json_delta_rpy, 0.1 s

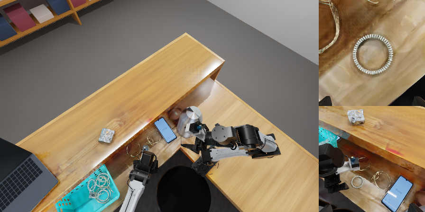R 146 -204 386, 72 47 -52, 54 -84 -1, 79. L 219 -16 80, 27 -26 -93, -68 -74 1, 87. Camera 68 21 1092, 34 -30 -89, -67 -75 0

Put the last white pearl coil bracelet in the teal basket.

{"right": {"grip": 0.84}, "left": {"position": {"x": 0.7, "y": -2.2, "z": -1.9}, "rotation": {"roll": 0.2, "pitch": 0.2, "yaw": 0.1}, "grip": 0.94}}
